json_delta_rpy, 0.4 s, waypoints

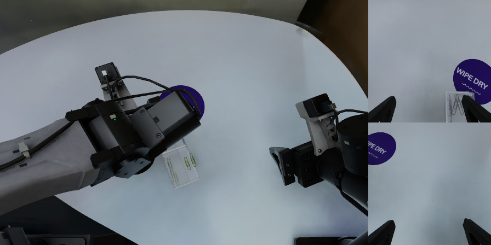R 207 -207 108, 59 23 -77, 35 -94 -1, 91. L 261 126 118, 60 25 -76, 38 -93 0, 89. Camera 60 13 599, 37 0 -93, 0 -100 0

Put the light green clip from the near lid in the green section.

{"right": {"grip": 1.00}, "left": {"position": {"x": -6.7, "y": 23.9, "z": 8.2}, "rotation": {"roll": 0.1, "pitch": 1.2, "yaw": -2.0}, "grip": 1.00}}
